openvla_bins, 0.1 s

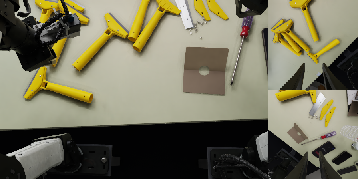R 249 -182 571, -2 24 97, 66 -72 19, 28. L -210 -86 613, 11 13 99, 46 88 -16, 44. Camera 697, -9 -28 -96

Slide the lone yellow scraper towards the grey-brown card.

124 130 134 122 125 117 77 129 133 134 126 130 142 119
